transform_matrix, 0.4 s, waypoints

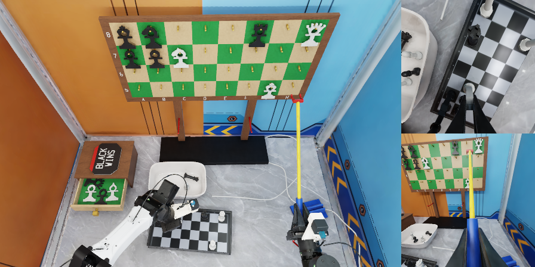R 292 -304 324, 99 7 9, 7 -100 -2, 18. L 323 85 93, 12 -29 -95, -94 -33 -2, 11. Camera 4 -18 1129, 57 1 -82, 1 -100 -1
right matrix: -0.092 0.071 0.993 0.292 -0.024 -0.997 0.069 -0.304 0.995 -0.018 0.093 0.324; gripper: 0.018
left matrix: 0.307 -0.944 0.122 0.323 -0.897 -0.330 -0.293 0.085 0.317 -0.020 -0.948 0.093; gripper: 0.011

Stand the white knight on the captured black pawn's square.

right matrix: -0.090 0.071 0.993 0.292 -0.024 -0.997 0.069 -0.304 0.996 -0.018 0.091 0.324; gripper: 0.000
left matrix: 0.315 -0.944 0.097 0.320 -0.900 -0.330 -0.284 0.087 0.300 0.003 -0.954 0.079; gripper: 0.007
